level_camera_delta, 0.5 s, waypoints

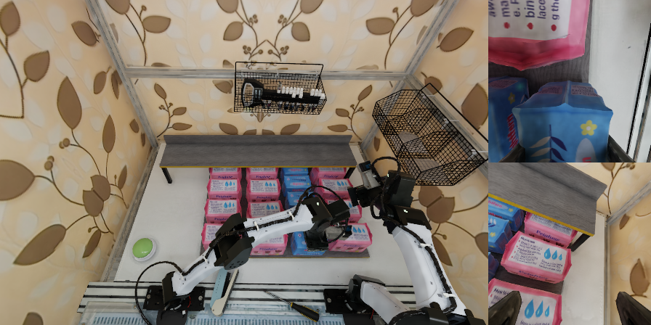R 428 655 443, 6 58 81, 92 -34 17, 93. L 255 789 289, 23 97 0, 0 0 -100, 57. Camera 882, 0 77 64, 100 0 0

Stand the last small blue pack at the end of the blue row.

R497514500498500503501 L500511506500500501460
